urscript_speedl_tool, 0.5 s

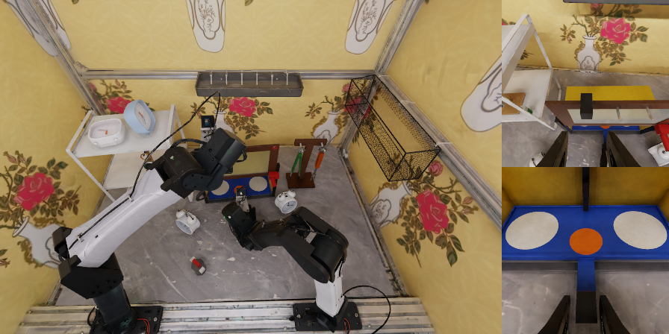R -36 765 437, -11 54 84, 99 1 13, 27. L -104 440 425, -11 50 86, 99 2 12, 39. Camera 801, 1 76 65, 100 -1 0

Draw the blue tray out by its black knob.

speedl(in_tool([-0.001, 0.001, 0.000, -0.01, -0.02, 0.00]), a=5) # right
rq_move(233) # right
speedl(in_tool([0.000, 0.000, 0.000, 0.00, 0.00, 0.00]), a=5) # left
rq_move(144) # left
